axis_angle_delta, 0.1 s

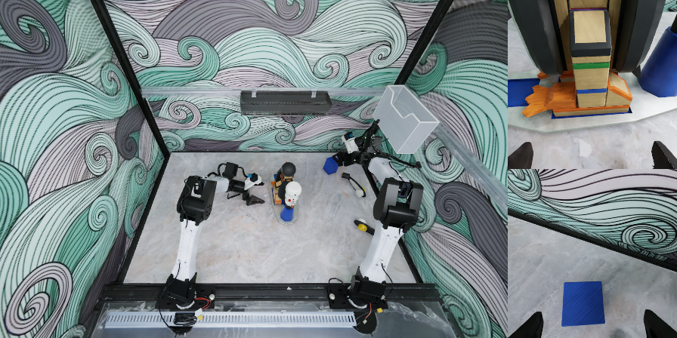R 585 -374 147, 77 23 -60, 33 -94 7, 80. L 433 25 38, -1 -94 -34, -100 1 1, 98. Camera -138 68 869, 66 -1 -75, 0 -100 0

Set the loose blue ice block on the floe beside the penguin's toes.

right position: -0.2 0.6 -4.4; rotation: 0.46 0.81 0.37 5.4
left position: 0.0 0.0 0.0; rotation: 0.88 0.23 -0.42 0.1; gripper: 9.8
